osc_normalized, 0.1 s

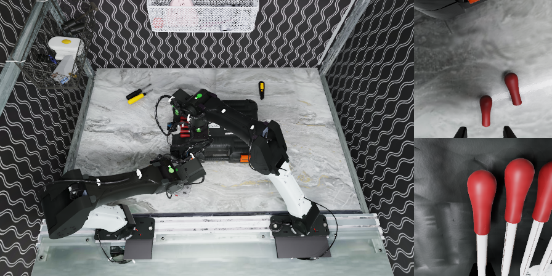R 331 44 95, 14 -2 -99, 99 -2 14, 5. L 143 123 66, 29 0 -96, -32 -94 -9, 27. Camera -148 40 944, 48 -2 -88, -2 -100 2

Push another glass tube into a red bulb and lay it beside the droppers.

[0.000, -0.002, 0.001, 0.000, 0.000, 0.000, 1.00, 0.000, 0.000, 0.000, 0.000, 0.000, 0.000, 0.39]
